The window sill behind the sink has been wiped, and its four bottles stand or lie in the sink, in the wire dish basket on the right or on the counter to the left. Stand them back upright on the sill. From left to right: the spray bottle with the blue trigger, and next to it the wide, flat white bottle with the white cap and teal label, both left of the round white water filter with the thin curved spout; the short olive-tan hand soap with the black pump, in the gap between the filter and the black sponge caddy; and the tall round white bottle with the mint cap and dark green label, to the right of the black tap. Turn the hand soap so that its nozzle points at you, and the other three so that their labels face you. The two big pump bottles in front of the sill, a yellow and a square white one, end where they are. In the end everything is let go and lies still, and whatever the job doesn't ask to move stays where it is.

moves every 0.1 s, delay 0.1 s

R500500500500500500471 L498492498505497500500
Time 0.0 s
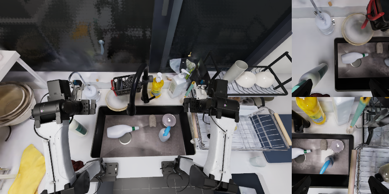C560 R570645320497588547600501504095 L434645314498587549600501501095

R500500500500500500471 L495485496509494500500
R500500500500500500483 L492468490519488500500
L489454486527483501500
R490500497501497501500 L486439480535478500500
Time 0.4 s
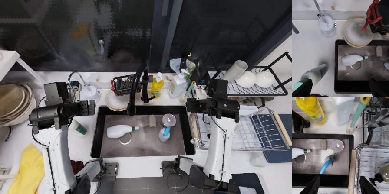C560 R570645320497588547600501504066 L433641312495583556600501507095

R480500494502495503500 L485430478540476499500
R461500489505489505500 L483426476543474497500
R445497487508485508500 L482426476544475496500
R430495482510480511500 L481425475544475495500
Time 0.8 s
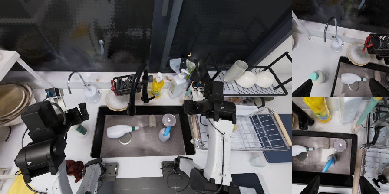C560 R564647317492588547599503511066 L431621302479555581596495528095

R422494479511478513500 L479424474544476495500
R418495477510476515500 L480426474543478495500
R418495477510476516500 L481428471543479495500
R419494477510476518500 L485436473538483496500
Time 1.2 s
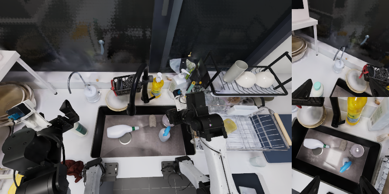C560 R539647308470582549592511539066 L426601292460521589587477544095

R419493477510476519500 L487444475533486497500
R418490478510476519500 L490456480525490498500
R417487478510477520500 L494466484519493498500
R414489482510478520500 L497477489513496499500
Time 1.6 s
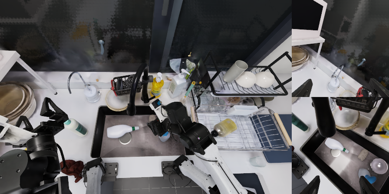C560 R514648297445573541573519566066 L423588286449498586580462547095

R412492485510479520500 L500482492510498500500
R411492492512481520500 L501485492508499501500
R410490498514481520500 L501486493507499501500
R411488504516483521500 L501488493506499501500
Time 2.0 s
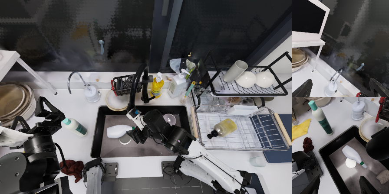C560 R485652289425561526548523585066 L422586285447494585578458546095

R411486509518484523500 L501489494505499501500
R411485511519485524500 L501489494505499502500
R411483513521485525500 L501489494505499502500
R412480513522486526500 L501489494505499502500
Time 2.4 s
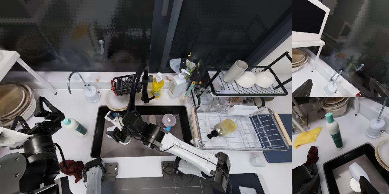C560 R462656292415549521534519592066 L422586285447494585578458546095

R412477513523486527500 L501489494505499502500
R416471512523487528500 L501489494505499502500
R420467510523488529500 L501490495504499501500
R434470507519491525500 L500493497503500501500
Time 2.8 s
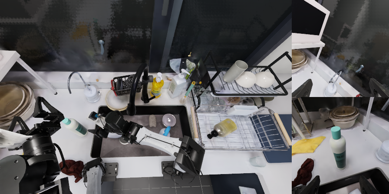C560 R436663297407533516520509597066 L422585284447492584578457545095

R444476505516493520500 L500495498
R461480502511496514500 L501496498
R471483501507497509500 L501496498
R483485499504498507500 L501497498
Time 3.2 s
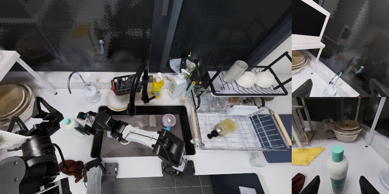C560 R421663299403519514514501599066 L422584284446491584578457546095

R489485498503499506500 L501497499
R493488497503499505500 L502497499
R494490497503499504500 L502497500
R494491497502499504500 L503497500
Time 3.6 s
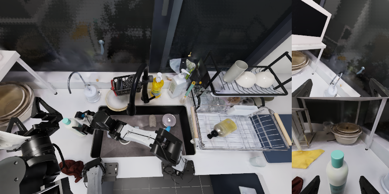C560 R419661300402517514514500599066 L421584283445491583577457547095

R494491497502499504500 L503497500
R494491496502499504500 L503497500
R494491496502499504500 L503497500
R494491496502498504500 L503497500
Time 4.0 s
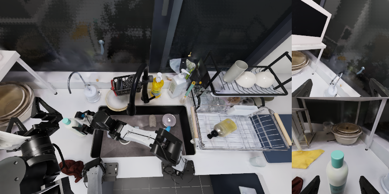C560 R419661300402517514514499599066 L421584283445491583577457547095

R494491496502498504500 L503497500
R494491497502499504500 L503497500
R494491497502499504500 L503497500
R494491497502499504500 L503497500
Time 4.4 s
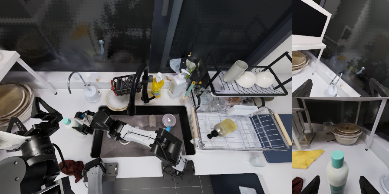C560 R419661300402516514514499599066 L421584283445491583578457547095

R494491497502499504500 L502497500
R494492497502499503500 L502498499
R494491497502499503500 L502498499
R495492497502499503500 L502498499
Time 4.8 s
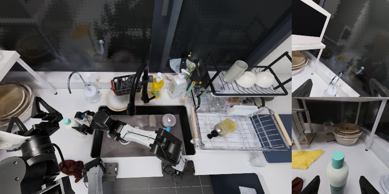C560 R418661299402516514514499599066 L422584283445490583578457546095

R495493498502499503500 L501498499
R496494498502499503500 L501498499
R496494498502499503500 L501498499
R496495498 L502498500
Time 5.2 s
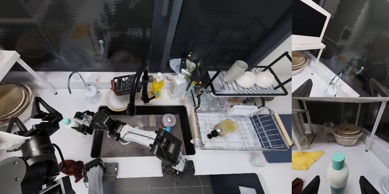C560 R418660299402515514514499599066 L422584283446490583578457546095

R496495498 L501498500
R496496498 L501498500
R496497498 L501498499
R496497498 L501498500
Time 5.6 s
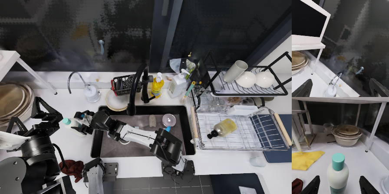C560 R418660299402515514514499599066 L422584283446490583578457546095

R496497498 L501498499
R496497498 L501498500
R496497498 L502498500
R497496499 L502498500
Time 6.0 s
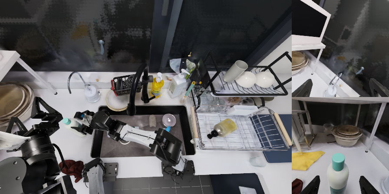C560 R418660299402514514513498599066 L421584283445490583578457546095

R498496499 L502498500
R499495500 L501498499
R499495500
R499496500 L501498499
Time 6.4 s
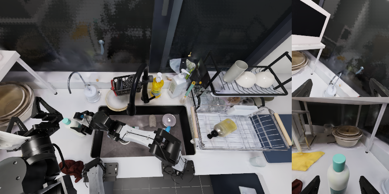C560 R417660299402514513513498599066 L422584283446490583578457546095

R499497500 L501498500
R499497500
R500498500 L501498499
R500498500
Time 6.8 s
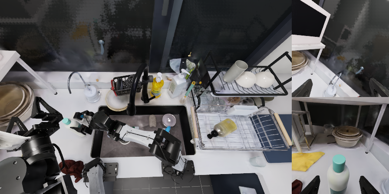C560 R417659299402513513513498599066 L422584283446490584578457545095

R500498500
R500498500
L501498499
R493502498499499499500
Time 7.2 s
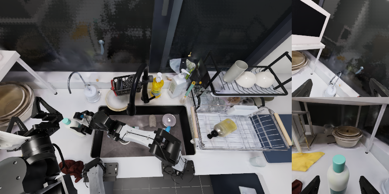C560 R417659299402513513513498599066 L422584283446490584578457545095

R487507496498499498500
R476511497498499497500
R470518499497500495500 L500498499
R470519503497501495500
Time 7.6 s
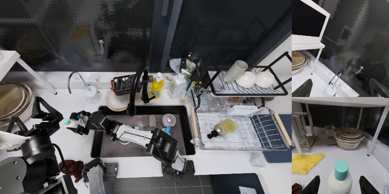C560 R412659298401512511511497599066 L422584283446490584578457545095

R475518507497502495500
R485515508497502495500
R491512508497502495500
R497510506497502496500
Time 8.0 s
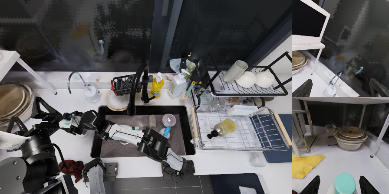C560 R403662299401513511511498599066 L422583283446490584578457545095

R500509504497502496500
R501510504497502497500
R501510504498502497500
R501509503498502497500
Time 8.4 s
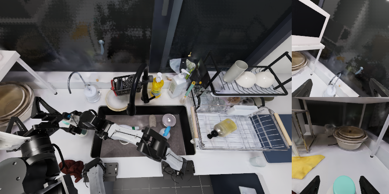C560 R402662299402514511511498599066 L422583283446490584578457545095

R501509503498502497500
R501509503498502497500
R501509503498502497500
R501509503498501497500
R501509502498501497500
R501509502498501497500
R501508502498501497500
R501509502498501497500
R501509502498501497500
R501509502498501497500
R501509502498501497500
R501509502498501497500
R501508502498501497500
R501507502498501498500
R501504502
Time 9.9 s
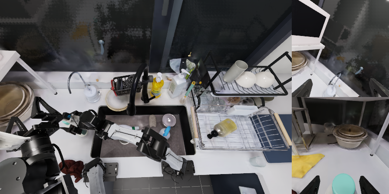C560 R403663299402516512511498599066 L422583283446490584578457545095

R501501502
R501501502
R501501502
R501501502
R501501502
R501501502499501500460
R501501502499501500460
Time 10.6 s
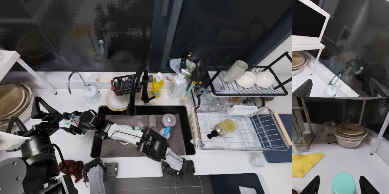C560 R403664300402516512512499599047 L422583283446490584578457545095

R501501502500501500460
R501501501500500500472
R501501500500500500473
R501501500500500500473
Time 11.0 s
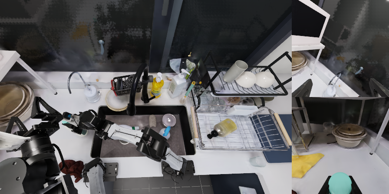C560 R403664300402516513513499599028 L422583283446490584578457545095

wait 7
R501475500502499504490
R502449499504499508490
R504417498505499513490
R507386498507500517490
R517370508508503519490
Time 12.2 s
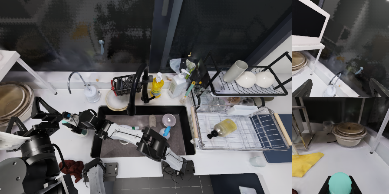C560 R402664300403519513513500599028 L422583283446490584578457545095

R528356518509507522490
R541349525509510524490
R551347532509513524490
R557348535510514524490
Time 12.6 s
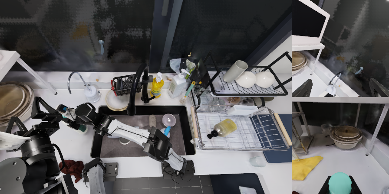C560 R406649305403519517517501599028 L422583283446490584578457545095

R559353532511514523490
R560359527511514523490
R562364523511514523490
R564367521511514523490
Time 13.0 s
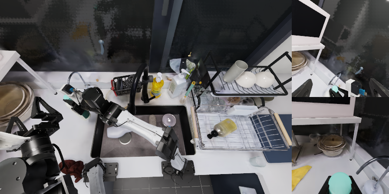C560 R418628319406513531532500595028 L422583283446490584578457545095

R567367521512514523490
R571367520513514523490
R575367518514515523490
R578371516515515523490
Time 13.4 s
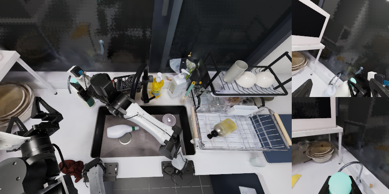C560 R430612331411508545545500589028 L422583283446490584578457545095

R579375514516515523490
R579384516518516521490
R578391518518516519490
R580396518520517518490
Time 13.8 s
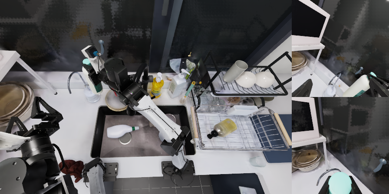C560 R446597344419501559559500581028 L422583283446490584578457545095

R579402519522517516490
R576416521522517514490
R574426521521518511490
R575430519521518511490
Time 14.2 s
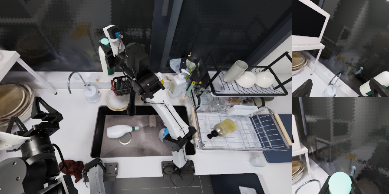C560 R469581359433490573574497568028 L422583283446490584578457545095

R576428515522518511490
R579425508524518511490
R582420502525518511490
R585422494524518509490
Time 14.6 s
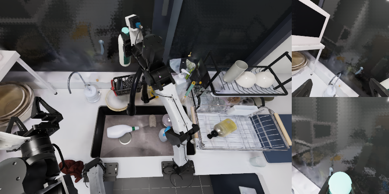C560 R486579371445487583584495554028 L422583283446490584578457545095

R587422486523518507490
R587432481519518504490
R586438475515519501490
R582450474511519498490
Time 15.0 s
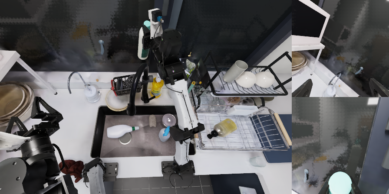C560 R509578382462487592592493537028 L422583283446490584578457545095

R577460474508519497490
R567468480509518498490
R558473487510518498490
R544477494512516500490
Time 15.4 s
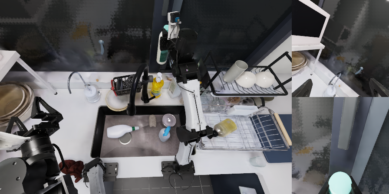C560 R531586386480500598597489520028 L422583283446490584578457545095

R535475498515514502490
R525472497517511504490
R520464495518509505490
R513450491521507505490
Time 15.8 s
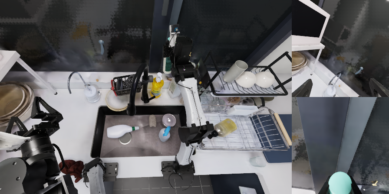C560 R539607395493515599599487509028 L422583283446490584578457545095

R512442489522506505490
R510435487523504505490
R508433485522503504490
R507431484522502504490
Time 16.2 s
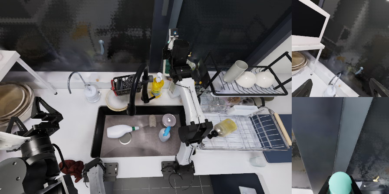C560 R540611396497517599599488505028 L422583283446490584578457545095

R507430484522502504490
R507431484522502503490
R507431484522502503490
R507431484522502503490
R506431484522502503490
R505430483523504505490
R505430483524507506490
R510425480526508508490
